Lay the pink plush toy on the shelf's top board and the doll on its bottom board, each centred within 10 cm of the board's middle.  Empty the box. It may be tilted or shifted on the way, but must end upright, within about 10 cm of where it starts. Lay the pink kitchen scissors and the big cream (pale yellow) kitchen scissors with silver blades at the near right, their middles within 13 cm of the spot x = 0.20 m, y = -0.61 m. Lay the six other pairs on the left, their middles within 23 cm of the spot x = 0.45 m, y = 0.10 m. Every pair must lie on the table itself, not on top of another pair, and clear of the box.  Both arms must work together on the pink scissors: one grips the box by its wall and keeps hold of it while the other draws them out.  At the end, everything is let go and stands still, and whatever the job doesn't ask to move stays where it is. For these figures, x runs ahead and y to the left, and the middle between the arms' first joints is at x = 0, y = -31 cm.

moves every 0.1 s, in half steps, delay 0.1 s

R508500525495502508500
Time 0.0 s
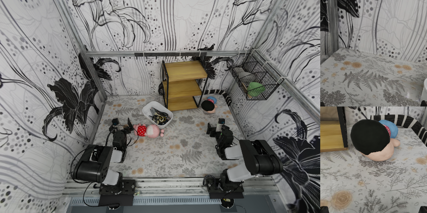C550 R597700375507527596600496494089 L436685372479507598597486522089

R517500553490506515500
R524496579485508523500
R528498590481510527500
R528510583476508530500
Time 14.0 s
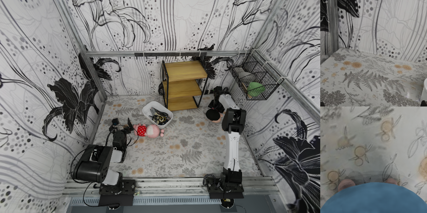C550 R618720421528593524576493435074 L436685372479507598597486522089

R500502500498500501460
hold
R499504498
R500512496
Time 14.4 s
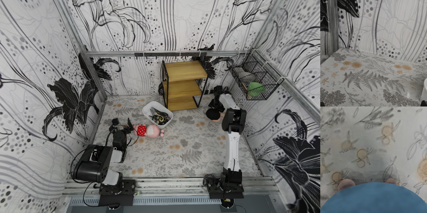C550 R618718422529592525576494435074 L436685372479507598597486522089

R499514494
R499514494
R500514496
R498514497
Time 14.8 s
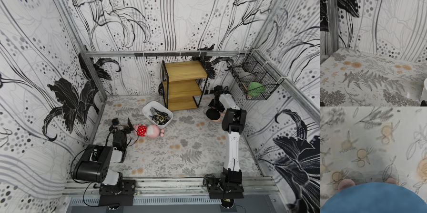C550 R618718421528593525576494435074 L436685372479507598597486522089

R498512497
R499512498
R499512498
R499512498
R499512498
R499510498
R499510498
R500508500
R500506500
hold
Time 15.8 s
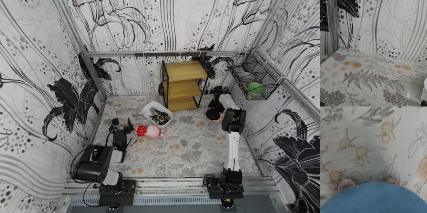C550 R618720421528593524576493435074 L436685372479507598597486522089

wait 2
R499470494
R497440488
R480432482507486491490
R465420481514472485490
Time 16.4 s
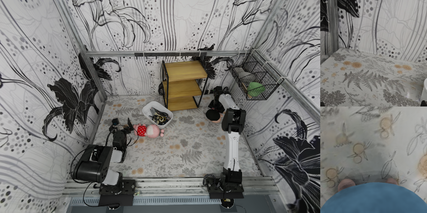C550 R618720420528594522576492435074 L436685372479507598597486522089

R455418483522462478490
R445414502530454473490
R446420518537450471490
R452430521537450469490
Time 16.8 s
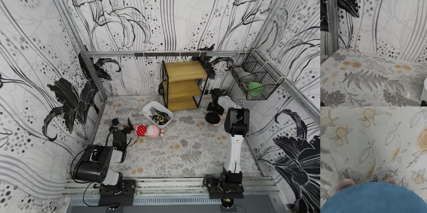C550 R611716412529592528585489449074 L436685372479507598597486522089

R458432520537452469490
R458430520539452468490
R453424523539452468490
R450422525541452467490
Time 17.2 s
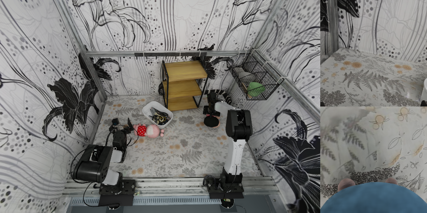C550 R603716409529586543594483470074 L436685372479507598597486522089

R446422527541452467490
R444424524539454468490
R443424522539454468490
R442424523540454469490
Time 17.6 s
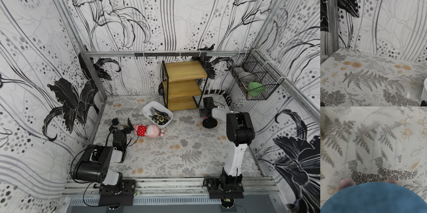C550 R594714409526577558596474491074 L436685372479507598597486522089

R438424525538454470490
R435424527538454470490
R431424529537452471490
R429424526537452471490
